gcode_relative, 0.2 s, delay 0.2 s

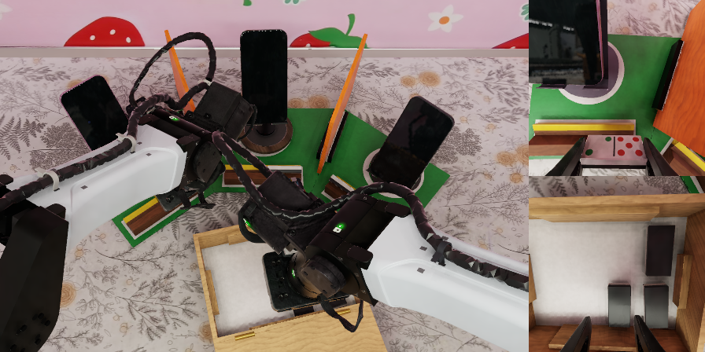R 258 -34 96, 24 13 -96, 23 -97 -7, 41. L 442 143 61, 45 30 -84, 63 -77 6, 53. Camera 6 7 759, 53 0 -85, 0 -100 0

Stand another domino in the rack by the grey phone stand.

T1 G91 G1 X0.0 Y0.0 Z0.0 A0.0 B0.0 C0.0 S41.4
T2 G91 G1 X0.0 Y0.0 Z0.0 A0.0 B0.0 C0.0 S42.5
